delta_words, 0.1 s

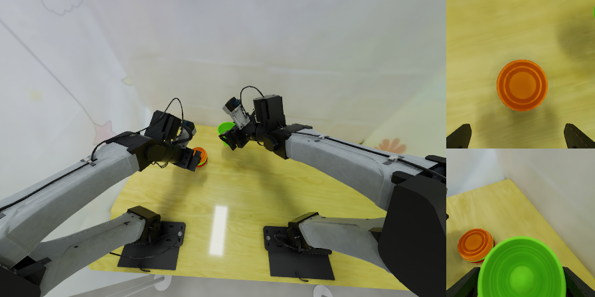R 10 417 369, -65 53 54, 64 1 77, 80. L -143 476 297, 21 87 44, 91 -1 -41, 92. Camera 575, -2 82 57, 100 3 0

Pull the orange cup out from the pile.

R left 1 up 2 near 9 ccw 2 tipleft 1 close 4 L right 0 tipaway 0
